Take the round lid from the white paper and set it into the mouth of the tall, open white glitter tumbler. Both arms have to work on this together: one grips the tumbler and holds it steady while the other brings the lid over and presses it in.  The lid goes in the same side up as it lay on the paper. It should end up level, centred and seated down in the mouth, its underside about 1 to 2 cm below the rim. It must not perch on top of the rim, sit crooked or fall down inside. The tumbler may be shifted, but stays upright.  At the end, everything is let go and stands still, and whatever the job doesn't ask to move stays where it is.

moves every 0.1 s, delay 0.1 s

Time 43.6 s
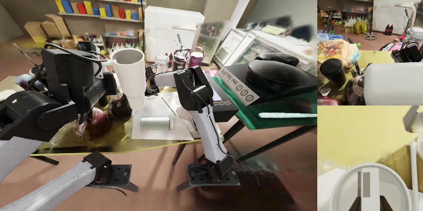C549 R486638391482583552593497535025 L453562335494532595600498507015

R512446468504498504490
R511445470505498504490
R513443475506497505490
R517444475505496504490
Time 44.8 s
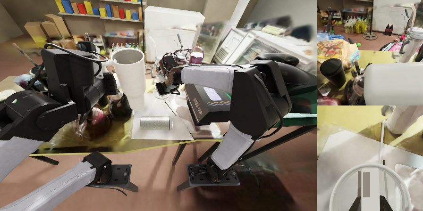C549 R507609367476581553590499543025 L453562335494532595600498507015

R524456468501493501490
R522458468501493501490
R521457467501493501490 L509501512499499501490
R520456467500493501490 L518503524
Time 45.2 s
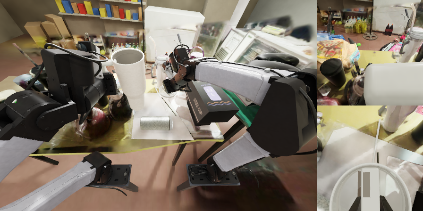C549 R515599361473581553588499547025 L453562335494532595600498507015

R519455467500492501490 L523503533499497500490
R517450469501492502490 L527506538499496500490
R516443471503492503490 L525505537499495500490
R514440471504492503490 L522501534501495500490
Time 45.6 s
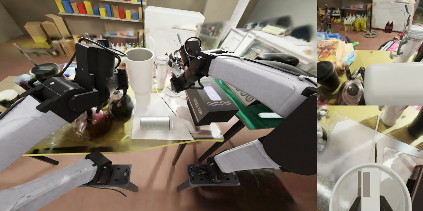C549 R521591354472583549586499551025 L462566346493537593600501507015

R513440469503492503490 L520502533502494499490
R512442467502491503490 L520508532503494498490
R512445466502491502490 L519515529502495499490
R508452470501493502490 L514526521501495500490
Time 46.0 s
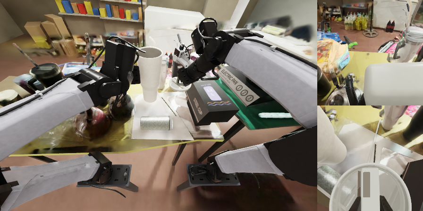C549 R525577350468582548583499556024 L470569357491537593599499510015

R503457473501495502490 L509534515501496500490
R499463477501496502490 L505541509501496501490
R499466480501497502490 L502553505499496502490
R497469483500497502490 L500561501497497504490
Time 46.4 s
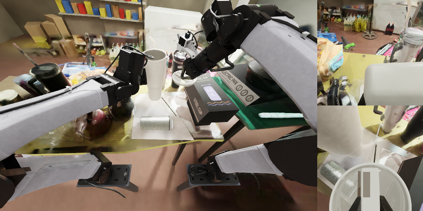C549 R527567346467581549582498557024 L473577361490534594599497512015

R497470484500497502490 L499561499497498503490
R483479492499498501490 L497555497498498503490
R470487498 L497548496499497502490
R472492498 L497533496
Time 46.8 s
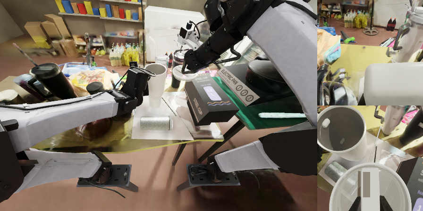C549 R522563346465581547580499560024 L474592361490536593599499512015

R474494504499502500490 L497529496
R474489509500504500490 L495529496499498502490
R479485507502504500490 L494527496498497503490
R479491506500503499490 L492532493494498506490
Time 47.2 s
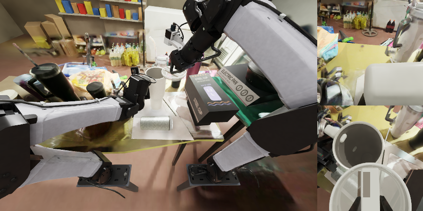C549 R512565350465583543578501562024 L475596362490534594599496512015

R484494504499504498490 L491533491492498508490
R482493506500504498490 L490534489492498508490
R488493501500504499490 L490533490492498508490
R493494499499504498490 L490533489492499508490
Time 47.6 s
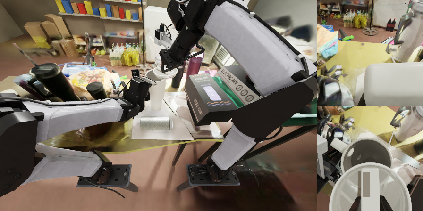C549 R505567354467585540578501562024 L474599361490536593599498512015

R496493498499504498490 L490530489492499509490
R495493499499503498490 L490530489492499509490
R496496497499502498490 L491529489492499509490
R497496496499502498490 L490529489491499509490
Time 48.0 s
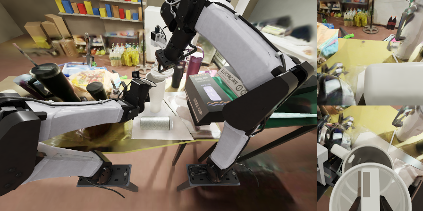C549 R503569356469587538579501561024 L474600361490536593599499512015

R497494496500502498490 L490531489491499509490
R496492497500502498490 L490532488490499510490
R496493497 L490533488490499510490
R498493495 L490533488490499510490
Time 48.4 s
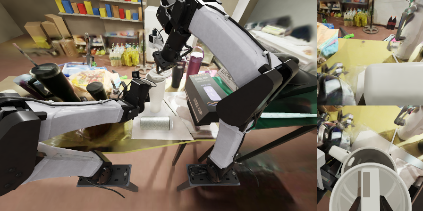C549 R501571358471588536579501561024 L474600361490536593599499512015

R501491493 L490533488490499510490
R502489493 L490533488490499510490
R502489493 L490533488490499510490
R502489493 L490532488490499510490
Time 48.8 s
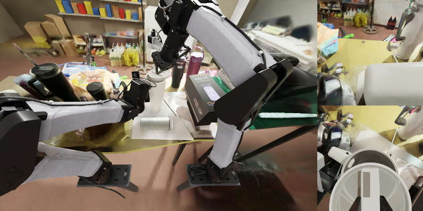C549 R501572358471589536579501561024 L474600361489536593599498512015

R502489493 L490531489490500510490
R502489493 L491530489489500511490
R502489493 L492530489489501511490
R502489493 L492530490489501511490
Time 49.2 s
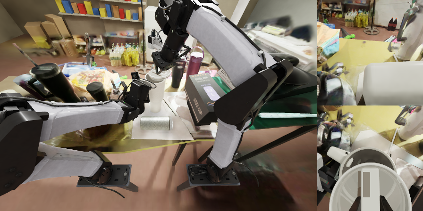C549 R501572358471589536579501561024 L474601361488535593599498513015

R502489493 L492529490489501511490
R501489494 L492529490489501511490
R502490496 L492529490489501511490
R502493497 L492529490488501511490
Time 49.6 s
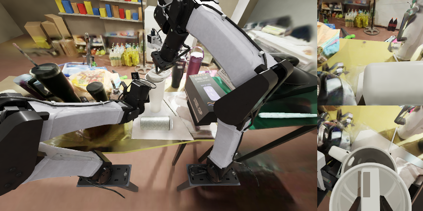C549 R501570357472589537580500560024 L474601361488535593599498513015

R502495497 L492529490488501511490
R502495498 L492529490489501511490
R502495498 L492529490489501511490
R501495498 L492529490489501511490
R501495498 L492529490489501511490
R501495498 L492529489488501511490
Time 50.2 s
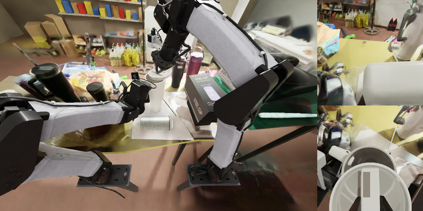C549 R501570356472589537580500560024 L473601361488535593599498513015

R501495498 L492529490489501510490
R501495498 L493528490489501510490
R501495498 L493528490488501510490
R501495498 L494528490488502510490
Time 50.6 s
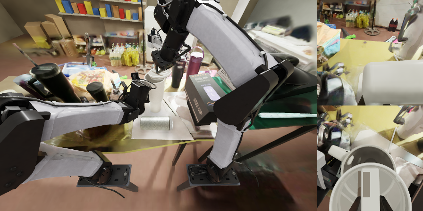C549 R501570356472589537580500560024 L473601361487534593599498514015

R501495498 L494528490488502510490
R501495498 L494527490488502510490
R501495498 L494527490488502510490
R500498500 L494527490488502510490
R498501502 L494527490488502510490
R497504504 L494527490488502510490
R496507506 L494527490488502510490
R495510508 L494527490488502510490
R494511509 L494526490489502509490
R493511511 L494526490489502509490
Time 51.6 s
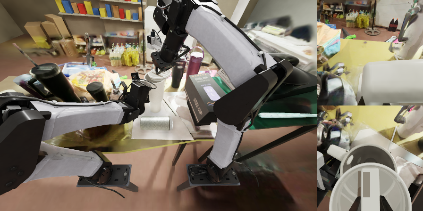C549 R501572357473589536580500560024 L473601361487534593599498514015

R492511511 L494526490489502509490
R492512512 L494526490488502509490
R492514512 L494526490488502509490
R491515512 L494526490489502509490
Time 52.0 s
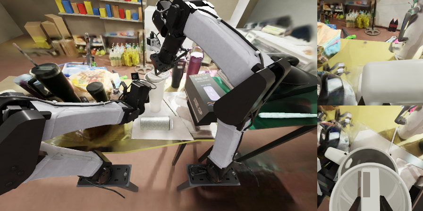C549 R500574358473589537580500560024 L473601361487534593599498514015

R490516512 L494525490489502509490
R489516510 L494526490489502509490
R488517508 L494526490488502509490
R488517506 L494526490488502509490
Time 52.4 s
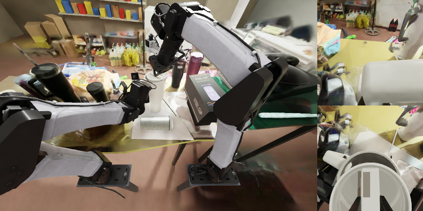C549 R498576359472589537580500560024 L473601361487534593599498514015

R488517505 L494526490488502509490
R490519503 L494525490489502509490
R492521501499500500490 L494525490489502509490
R495523500499499500490 L495525490489502509490
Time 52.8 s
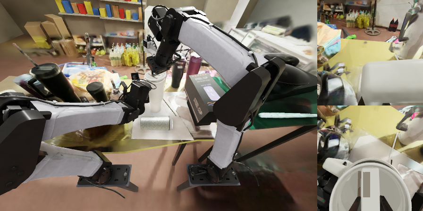C549 R495577362471586541581499559024 L473601361487534593599498514015

R497525499499499500490 L495525490489502509490
R498527499 L495525490489502509490
R500529499497498499490 L495525490489502509490
R501532500496498499490 L495525490489502509490
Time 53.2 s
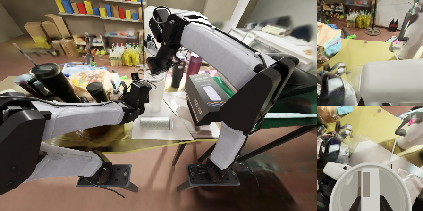C549 R495577362469583546582499558024 L473601361487534593599499514015

R502533499496498498490 L495525490488502509490
R502533500494498497490 L495524491489502508490
R501533499493498496490 L495524490489502509490
R501534499492498496490 L495524490489502508490
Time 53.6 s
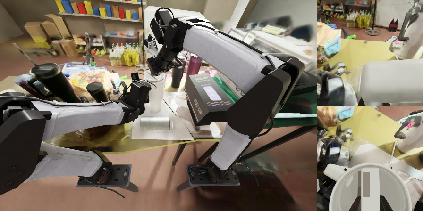C549 R495577362467581548582499558024 L473601361487534593599499514015

R501534499493498496490 L495524490489502508490
R501534499493498495490 L495524490489502508490
R501534499492498495490 L495524490489502508490
R502534499492498495490 L495524490489502508490
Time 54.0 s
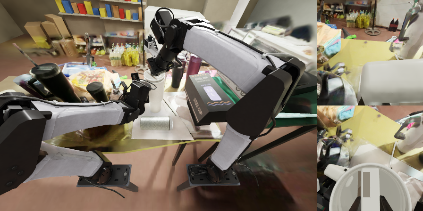C549 R495577362466581549582499558024 L473601361487534593599499514015

R502534499492498495490 L495524490489502508490
R501534499492498495490 L495524490489502508490
R501531500491498495490 L496521492490502507490
R501527501491498494490 L496518493491502506490
R501522501491498494490 L497515494493501505490
R501513501492498495490 L498512495494501504490
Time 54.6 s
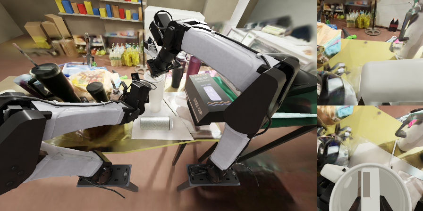C549 R494579363468583547582499558024 L473601361487534593599499514015

R502511502492498495490 L498510496495501503490
R502510503493498496490 L499507496495501503490
R501511505494498497490 L499508496495501503490
R501512508495498498490 L499508496495501503490
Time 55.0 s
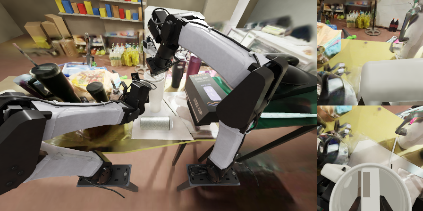C549 R494578363470585543582499558024 L473601361487534593599499514015

R501516507497498499490 L499508496495501503490
R502519506 L499508496495501503490
R502522504499498500490 L499508496495501503490
R503524502 L499508496495501503490
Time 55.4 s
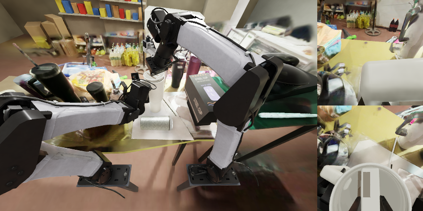C549 R494578364470585544582499558024 L473601361487534593599499515015

R503524502498498500490 L499508496495501503490
R504526501497498499490 L499508496495501502490
R504529501497498499490 L499507497496501502490
R504529500496498498490 L499507497496501502490
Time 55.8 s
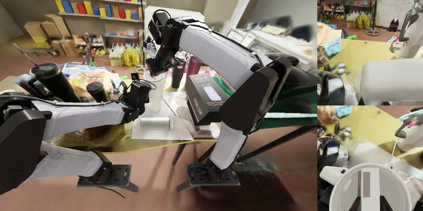C549 R494579364468582547582499558024 L473601361487534593599499515015

R504528500495498498490 L499507497496501502490
R504527501494498497490 L499507497496501502490
R504527501494498497490 L499507497496501502490
R504527500494498497490 L499507497496501502490
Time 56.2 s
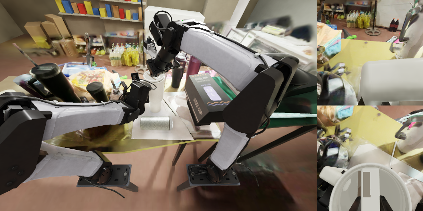C549 R494579364467581548582499558024 L473601361487534593599499515015

R504527500494498497490 L499507497496501502490
R504527501494498497490 L499506497496501502490
R504527501494498497490 L499506497496501502490
R504527500494498497490 L499506497496501502490
R504528500495498497490 L499506497496501502490
R504528499495498498490 L499506497496501502490
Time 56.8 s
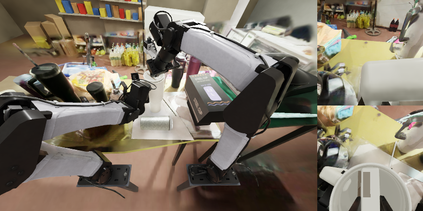C549 R494579364467581548581499558024 L473601361487534593599499515015

R504529499496498498490 L499506497496501503490
R504529498496498499490 L499506497496501503490
R504530498496498499490 L499506497496501502490
R504530497496498499490 L499506497496501502490
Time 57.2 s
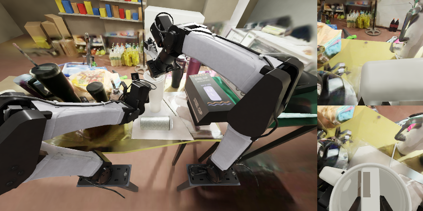C549 R494579364465579551581498558024 L473601361487534593599499515015

R504529498495498498490 L499506497496501502490
R504530498494498498490 L499506497496501502490
R504531498493499497490 L499506497496501502490
R504530498493499497490 L499506497496501502490
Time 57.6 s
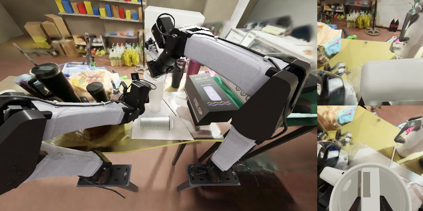C549 R494579363464577553581498558024 L473601361487534593599499515015

R504531498492498497490 L499506497496501502490
R504530498492498497490 L499506497497501502490
R503531498492498497490 L498506497497501502490
R503531498492498497490 L498506497497501502490
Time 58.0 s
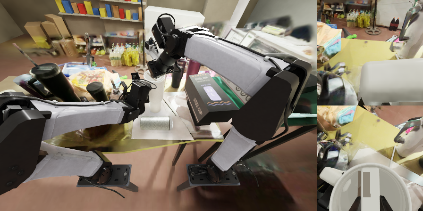C549 R494579364464577553581498558024 L473601361487535593599499515015

R503530498492498497490 L499506497497501502490
R502518498493498498519 L500500498500500500490
R501506499495498498519 L500495500502499498490
R501504499495498499517 L500489502504499497490
R499502501496498499500 L500484504506498495490
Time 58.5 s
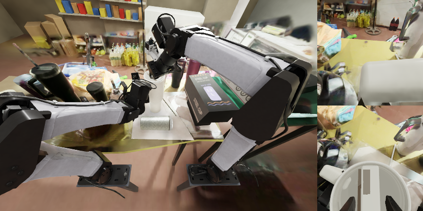C549 R495578363465578552581498558042 L473601361487535593599499515015

R501493500496498499500 L500479505508498494525
R502482498496498499500 L501475506510497492525
R502478497496498499500 L501472507511497491521
R509479491495498499500 L504463511516497488500
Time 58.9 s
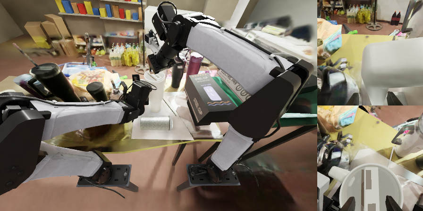C549 R495568363464576554581498558042 L472605359486541590599505514038

R515485485493498498500 L505460513517497487500
R515494485492498497500 L505459513518497487500
R522502480493498497500 L508457500518497487500
R527507476493498498500 L511454486518497487500
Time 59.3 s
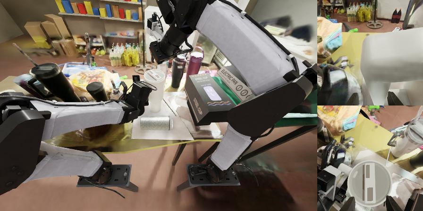C549 R499560358465577553582498558042 L472605358486541590599505513039

R529509474494497498500 L511453480518496487500
R532501470497497500500 L506450476518493486500
R529499471498496501500 L501452478517491486500
R526503473498496501500 L500456479516491486500
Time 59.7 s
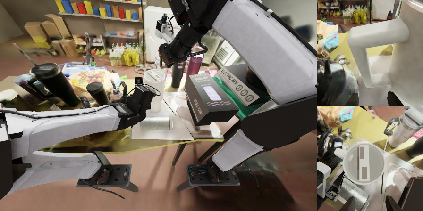C549 R509559350467579552583498556042 L477600348490540591600506508039

R517505482497496500500 L498459488516490485500
R507509490496495500500 L497460491516490485500
R500511497496495500500 L499459493516490484500
R499512499496496500500 L501456494516491483500
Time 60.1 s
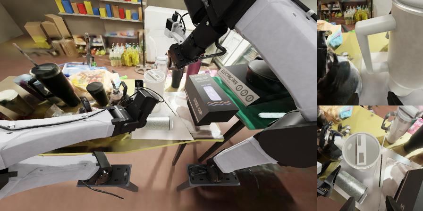C549 R514558346466578552582498557042 L477599342489539591599509509039

R499512499496496500500 L502454497517491482500
R499511500496497500500 L502453500517491482500
R499511500496497500500 L504451502517492481500
R499511500497497500500 L505450502518492480500
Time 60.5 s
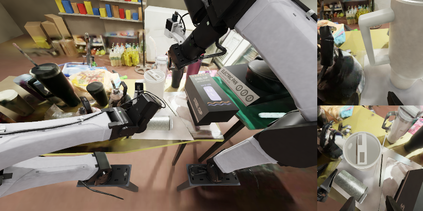C549 R514558345466578552582498557042 L477599338487540591599512509039

R499511500497497500500 L506450502518492479500
R499511500497497500500 L506451502517492479500
R499510500497497500500 L505453505517492479500
R499510500497497500500 L505455507517493479500
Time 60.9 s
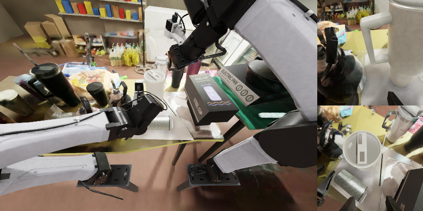C549 R514558345466579552582498557042 L477597335486539591599512510039

R499510500497497500500 L505457509517493479500
R499510500497497500500 L506457509517493479500
R499510500497497500500 L506457509517493480500
R499508501498497501500 L506457509517493480500
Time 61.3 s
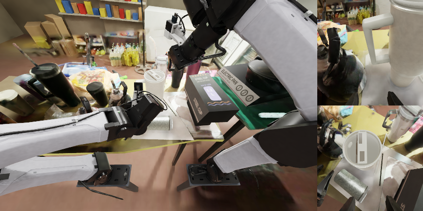C549 R514559345466580550582498558042 L476597335486539591599512510039

R498504501 L507457510517494479500
R498501501 L507457510517494479500
R498499501 L507457510517494479500
R498499502 L507457510517494479500
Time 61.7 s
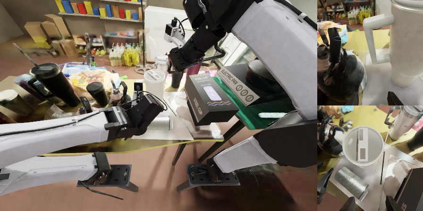C549 R514561345465581548581500559042 L476597335486539591599512511039

R498498502 L507457510517494479500
R499497502 L507457510517494479500
R499497502 L508460510516494480500
R499497502 L509467509514496482500
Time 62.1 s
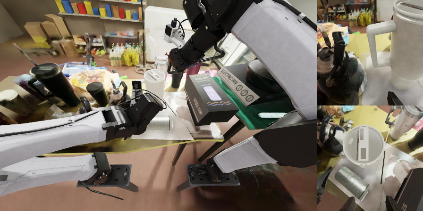C549 R514561345465581548580500559042 L476592336485535592599506514039

R499497502 L509477508511497485500
R499497502 L509482506509499487500
R499497502 L509483506508499488500
R498497502 L510484506508499488500
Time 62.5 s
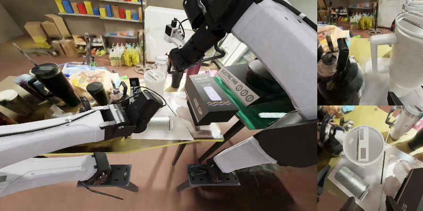C549 R514561345465581548580500559042 L476590336484533593599503516039

R498497502 L510484506508499489500
R499498502 L510484506508500489500
R499498502 L510484506508500489500
R499498501 L510485506507500489500
